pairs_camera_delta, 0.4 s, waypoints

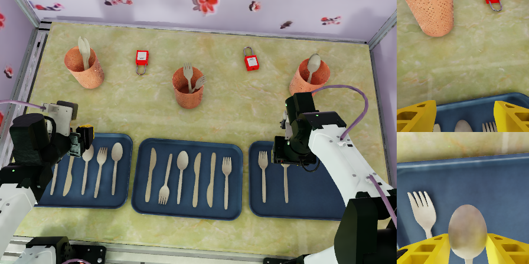R 242 75 848, 0 36 93, 100 8 -3, 31. L -318 -14 808, 14 -45 88, 98 18 -6, 50. Camera 879, 1 -34 -94

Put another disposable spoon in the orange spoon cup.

R: position x=+14 y=-52 z=-14 rotation rx=+10.7 ry=+0.8 rz=+0.5 grip=-31 | L: position x=+0 y=-2 z=-1 rotation rx=+0.2 ry=+0.0 rz=+0.0 grip=+1
